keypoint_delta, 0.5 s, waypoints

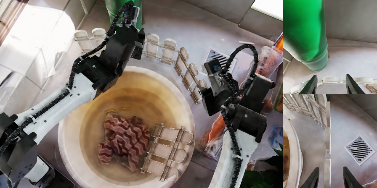R 186 842 233, -34 72 60, 88 2 47, 42. L -24 811 396, 26 52 82, 96 -2 -30, 48. Camera 1016, 0 97 24, 100 0 0

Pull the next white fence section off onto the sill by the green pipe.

R496506502504499504496498500 L503526502496507495505504495
